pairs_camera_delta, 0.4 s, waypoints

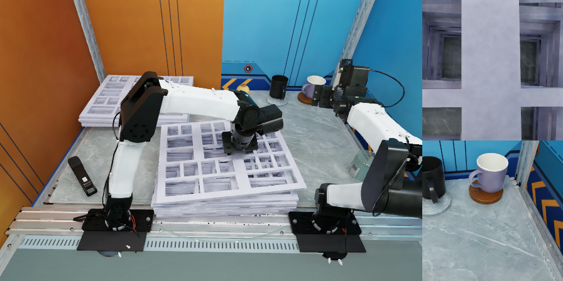R 405 -152 824, 24 -30 92, 97 14 -20, 93. L 82 31 812, -4 35 94, 99 -9 7, 32. Camera 676, 1 -74 -67

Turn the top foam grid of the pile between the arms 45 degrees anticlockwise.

R: position x=+0 y=+0 z=+0 rotation rx=+0.1 ry=-0.1 rz=+0.0 | L: position x=-20 y=-12 z=+13 rotation rx=-0.6 ry=-15.9 rz=-11.9 grip=-32
